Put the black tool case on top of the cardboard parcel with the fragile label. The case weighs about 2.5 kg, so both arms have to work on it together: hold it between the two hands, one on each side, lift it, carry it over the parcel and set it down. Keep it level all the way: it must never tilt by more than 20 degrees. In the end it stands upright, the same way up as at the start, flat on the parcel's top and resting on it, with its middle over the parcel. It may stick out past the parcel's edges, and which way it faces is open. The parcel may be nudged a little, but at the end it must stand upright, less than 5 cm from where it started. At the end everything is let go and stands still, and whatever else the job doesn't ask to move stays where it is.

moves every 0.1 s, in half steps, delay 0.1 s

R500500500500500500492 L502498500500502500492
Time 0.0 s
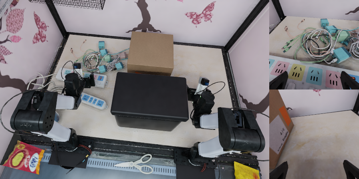C563 R588690357505532595599511491094 L433694378505543590600497496094

R500498500500498500492 L504498500500502498492
R498494496500492500485 L516490498503510496485
R497490494498488498485 L526482497505518493485
R495480489500480498485 L541470493509530491485
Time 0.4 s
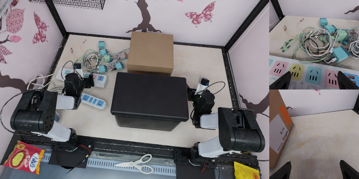C563 R588691356504534594599512492076 L435694378508543590600496493076

R488468485502472496485 L553458488512538486485
R483466478502466496485 L562448480514544486485
R477470473500462496485 L567446474516548486485
R470472467500460496485 L569446467516552486485
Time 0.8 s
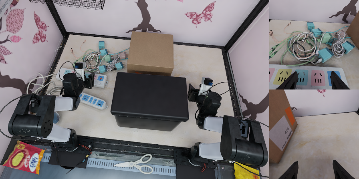C563 R589686354494532595599511502055 L444688376528537589596489474055

R465474464500458498485 L568448462517554488485
R463474460502456498485 L567446456517554488485
R462474456502456500485 L568444449519556490485
R460472450504456500485 L565446442519556490485
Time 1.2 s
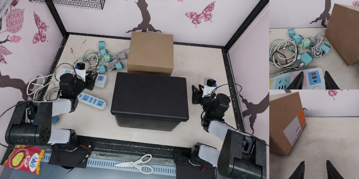C563 R587681349479530593598510518033 L453681370551528581586485451034

R458470449504456500485 L561450436519556490485
R455468445506456501485 L556450429519556492485
R455468443508458501487 L553448425519556492486
R454466439510458503489 L551448419521558493489
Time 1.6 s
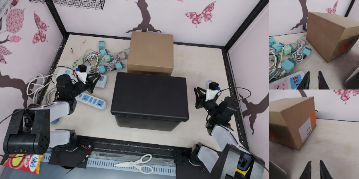C563 R585676343466527590594509533014 L461675363569520569572485432015

R454464437510458503492 L548454416519558494491
R452464433513458505494 L541464410517558494494
R452466433511460507500 L535470409515554494500
R458474449509466507500 L524478429512542497500
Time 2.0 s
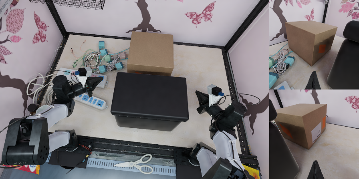C563 R581670334453520586588505547000 L468667351586510550551490415000

R460478452507470507500 L518480435512536497500
R465482458507474507500 L515484444512532499500
R471480459507478505500 L512488446510530499500
R473482463507478505500 L510490452510526499500
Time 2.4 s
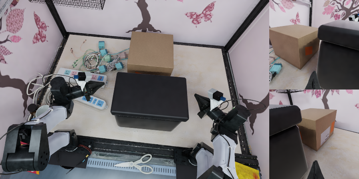C563 R577666328444514581582503557000 L471663342594506535535494407000

R477490473503482506500 L506496465506518499500
R479490478503486506500 L503498471504514500500
R481488480502488504500 L501496474506512499500
R483486478502488504500 L501496474506512499500
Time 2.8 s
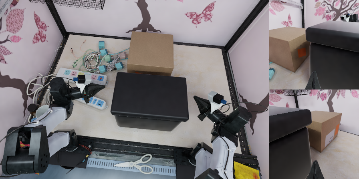C563 R575664325439512578579502561000 L472662338596504526526497404000

R485490478503488506500 L501498474506512499500
R485488480503488506500 L501498476504512500500
R486486482503490506500 L499496478504510500500
R486488484502490504500 L500498480504508500500
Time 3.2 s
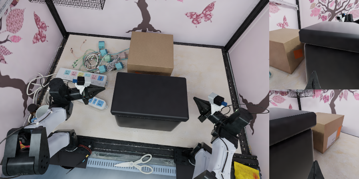C563 R574663323437510577577501564000 L473661335598503521521498402000

R488492485500492504500 L498500486502506500500
R491496489499492506500 L499502490
R493496493499494506500 L499502494
R493496493498494504500 L498502496
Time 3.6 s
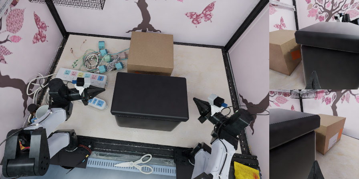C563 R573662322435508576576499565000 L473660333598503518518500402000

R495498495498496504500 L498502496
R495498495497496504500 L498504496
R498498496 L500504498
L500504498
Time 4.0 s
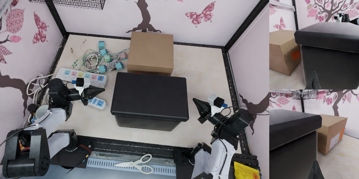C563 R573662321434508575575501566000 L472660333598503518518500402000

R500494500
R502494502
R502496502
hold
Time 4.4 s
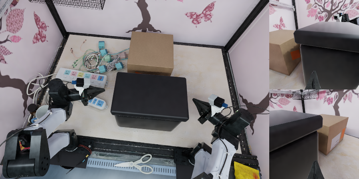C563 R572661321433508574574502567000 L472661332598503518518500402000

hold
hold
R491498495500498502500 L511500493500506500500
R481498490498496504500 L522498483500512500500
R466494482498490502500 L539496471502522500500
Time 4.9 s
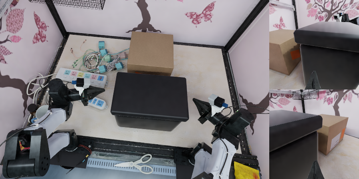C563 R572661321433507574574502567000 L473661332599503516517499401000

R455494477498486502500 L552494463502528500500
R449498480496482502500 L554492467502530500500
R452498486496480502500 L553488475502528500500
R461500491495482505500 L543484491502522500500
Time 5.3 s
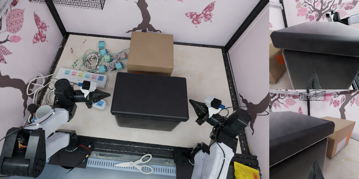C563 R566658318428507569569498573000 L480662326600503502503498400000

R467498494497484504500 L536478498506518499500
R473492495498488502500 L525474503508512499500
R477488495498490502500 L521474504508510499500
R483482496502492500500 L517468504510506497500
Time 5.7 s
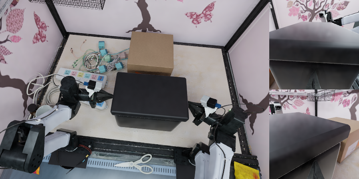C563 R561658317421506561561501579000 L485660324600503493493498400000

R487472495506494497500 L515464504512506497500
R487464494512494497500 L511460505514504496500
R487464492513494494500 L511452505519504494500
R487458492519494492500 L511446505523504493500
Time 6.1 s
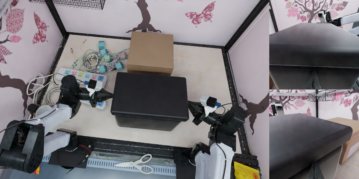C563 R560657317421506561561502579000 L486659324600503492492498400000

R485452490523494489500 L511442505527504493500
R485452490523492491500 L510450503523504493500
R485454490523490491500 L508464503518504496500
R485454490525488491500 L508462503518504496500
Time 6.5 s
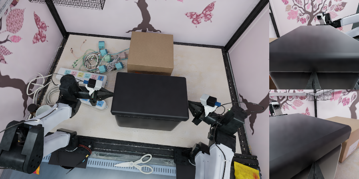C563 R560657317422507562563504578000 L486656324600502492492502400000

R484454488527488489500 L508462503520502496500
R484454488529488488500 L508462503520502496500
R484454488529488486500 L508462503520504496500
R486454488529488486500 L508464503520502496500
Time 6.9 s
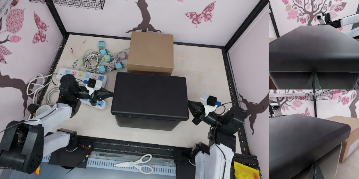C563 R560657317422507563563506577000 L486656324600502492491502400000

R486456488531488486500 L508464501520502496500
R486454488529488486500 L508464501520502496500
R480448482533486486500 L508458499523504493500
R475438477539484485500 L510450497527506493500
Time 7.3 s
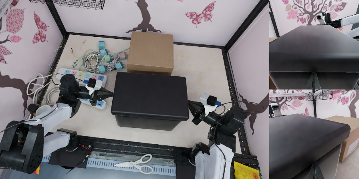C563 R560657317423508563563506577000 L486656324600502491491501400000

R470432469542480483500 L512444497531506492500
R463428462546476482500 L511438495537506489500
R463430460548474480500 L511434495539506489500
R463430460548474480500 L511430495539506489500
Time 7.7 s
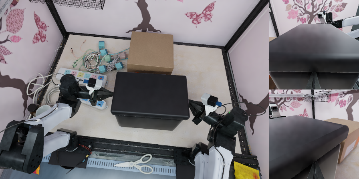C563 R560653317425506566566502575000 L486656324600502492492501400000

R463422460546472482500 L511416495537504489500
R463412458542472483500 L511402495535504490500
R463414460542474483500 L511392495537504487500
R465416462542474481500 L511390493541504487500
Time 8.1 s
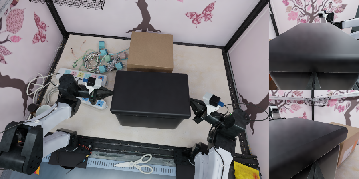C563 R560650317425503566566500575000 L486653324600501492492501400000

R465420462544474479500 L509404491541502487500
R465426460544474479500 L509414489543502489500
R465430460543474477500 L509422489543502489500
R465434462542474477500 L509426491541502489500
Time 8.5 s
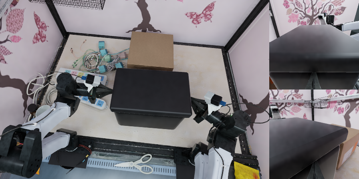C563 R560647317425501566566499575000 L486649324600500491491502400000

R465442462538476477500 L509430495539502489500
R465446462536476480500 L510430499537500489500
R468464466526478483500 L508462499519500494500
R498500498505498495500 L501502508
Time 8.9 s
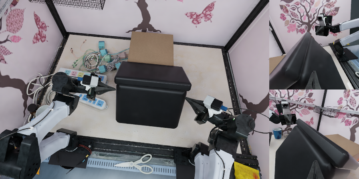C563 R554637310416498554553474581000 L487639321599498487488524404000

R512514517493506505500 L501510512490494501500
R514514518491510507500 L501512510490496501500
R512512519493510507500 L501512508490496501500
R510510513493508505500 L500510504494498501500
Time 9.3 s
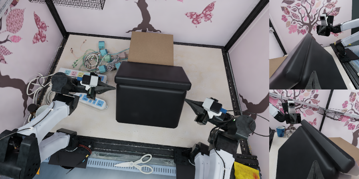C563 R554637310415498553552474582000 L487639323599497489490523403000

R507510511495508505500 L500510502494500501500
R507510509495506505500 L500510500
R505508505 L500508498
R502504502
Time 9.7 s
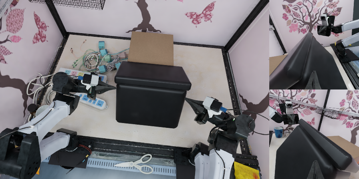C563 R555639311417498556555478581000 L488640323599497490491519402000

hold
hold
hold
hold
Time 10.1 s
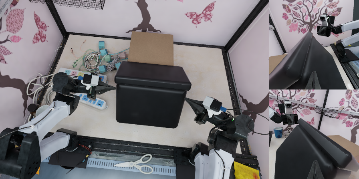C563 R555639312417498556555479581000 L487640323599497490491520402000

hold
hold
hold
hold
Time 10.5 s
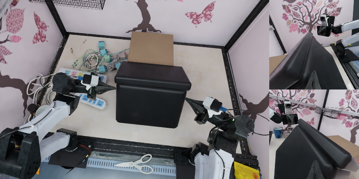C563 R555639311417498556555478581000 L487640323599497490491520403000

R510504499496508500500 L492502499498498502500
R522506497492516503500 L484502500496494502500
R536506500492528503500 L472506505494488503500
R545506503496532502500 L463510515494482503500
R552512514496530500500 L459520529492480503500
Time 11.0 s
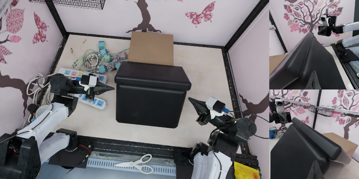C563 R561639312426498568566480572000 L484640323600498495496519402000

R557520525498528500500 L458526537492478501500
R555532542494516501500 L464536549492482501500
R553542554494508501500 L471542556492484501500
R538532546 L481530545496490502500
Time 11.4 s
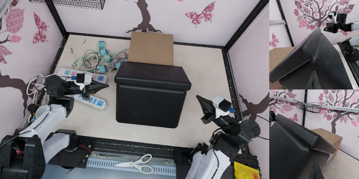C563 R569642317435499576575483564000 L479644330600498505506514401000

R526534547500496496500 L487530542496494502500
R512530547501490494500 L491530545498496502500
R508532547500488496500 L494532551496496500500
R505528544498490496500 L496524547498498502500
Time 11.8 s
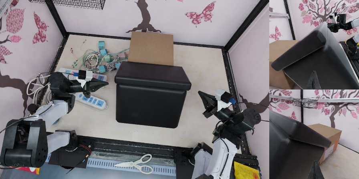C563 R575650325434502575575493566000 L478652336600500509509506401000

R500512534503490494500 L497508541506498501500
R495500529507490491500 L499500538508498501500
R495496527507490491500 L498506534504500502500
R497494523507492493500 L498504531
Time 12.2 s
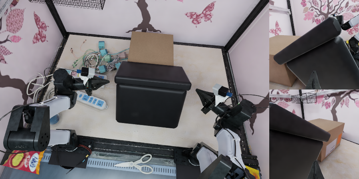C563 R576657331431505573573502569000 L478657342600501509509501400000

R496488515509492493500 L497496525506500501500
R495490513507494493500 L498498520504500500500
R495490513505492495500 L498500520
R494492517504492498500 L499502522500500500500
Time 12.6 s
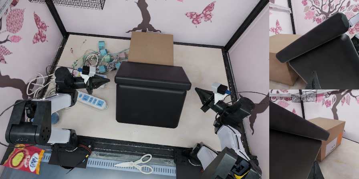C563 R576658333430506572572502570000 L478658344600501509509500400000

R494496517500492500500 L499500522
R494492513502492498500 L498494520502500500500
R495484509505494495500 L498494516
R495482507505494495500 L500494514
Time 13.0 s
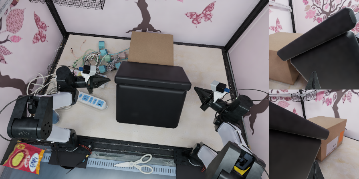C563 R576660335429506571571505570000 L478659345600501509509499400000

R494488503503494496500 L499490512
R492488503504494498500 L499490512
R492488501504494498500 L497490512
R494490501504496498500 L497490512
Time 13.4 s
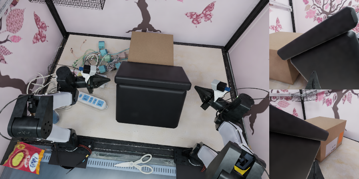C563 R576659336429506570570504571000 L478659346600501509509498400000

R496492500 L499492510
R498496498 L498496504
R498498498
hold
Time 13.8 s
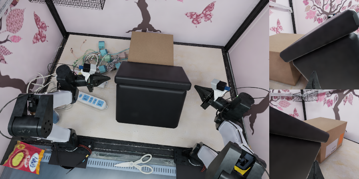C563 R576658336428506570570502572000 L478658347600501509509500400000

hold
R486498500502494500500 L508500501500504500500
R476498501502488500500 L516500500500508500500
R460498505502482500500 L530500500500512500500
R457498507502478500500 L540500497498516500500
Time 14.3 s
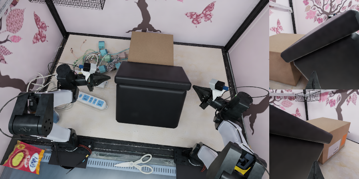C563 R572658336425506565566503575000 L479658348600501507507500400000

R455496510502478500500 L546498494498518500500
R459492511502480500500 L542496497498516500500
R465492506502482500500 L536498496496514500500
R470492504502484500500 L532500494496512500500
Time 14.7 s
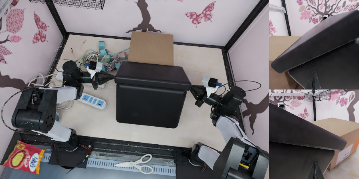C563 R565658338417506555556503583000 L486657348600501498498502400000

R476490501502486500500 L526498495496510500500
R480488500502486502500 L524496495496508500500
R482486500504486502500 L518492498496506500500
R480480498506486499500 L514490498498506500500
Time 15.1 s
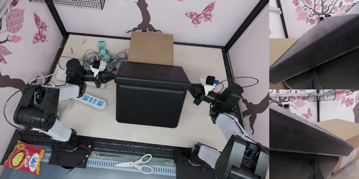C563 R563657338415506552552503585000 L488656348600501495495502400000

R479478494508486499500 L513490494
R477476491508486499500 L513488492
R478474483510488499500 L512484486
R477472477510488499500 L512482480504502500500
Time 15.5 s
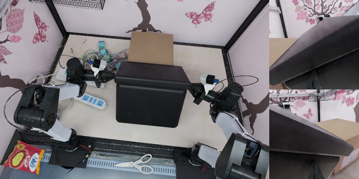C563 R563657339414506551552505585000 L488656348600501494494501400000

R477468462512490499500 L510476469
R476466449512492499500 L507472455508502499500
R476468432512494499500 L505470441510502497500
R479482424506496501500 L502474435512500497500
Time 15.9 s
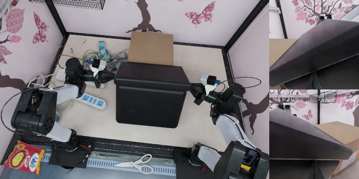C563 R562653336415505553553500585000 L488654345600501494494500400000

R481486424506498501500 L502472435516500496500
R479482428508498501500 L503470439516500496500
R482484448508494499500 L503472459516500496500
R481482458510492499500 L504472469518498496500
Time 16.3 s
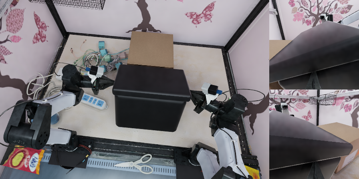C563 R561652326418504558558498582000 L487653336600501493493501400000

R482478464516490496500 L503472473520498496500
R478480468517488494500 L497476474520494496500
R473482473519484494500 L494478481522492495500
R471486479517482494500 L491482489522490495500
